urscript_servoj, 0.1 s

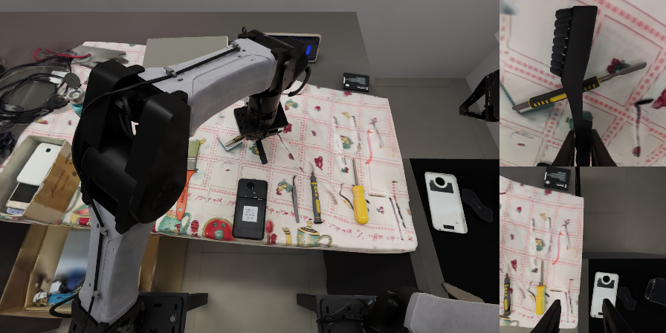R joints -28 88 89 -69 -11 -26, 319 -365 221, 41 1 -91, 0 -100 -1, 41. L joints -34 130 108 -66 -6 -51, 378 -9 39, 8 8 -99, 29 -96 -5, 17. Camera 56 -3 551, 43 2 -90, 2 -100 -1
servoj([-0.4942, 1.5429, 1.5447, -1.2027, -0.1984, -0.4610]) # right
rq_move(143) # right
servoj([-0.5988, 2.2775, 1.8878, -1.1570, -0.1025, -0.8958]) # left
rq_move(210) # left

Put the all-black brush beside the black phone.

rq_move(142) # right
servoj([-0.5976, 2.2708, 1.8865, -1.1523, -0.0982, -0.8949]) # left
rq_move(255) # left
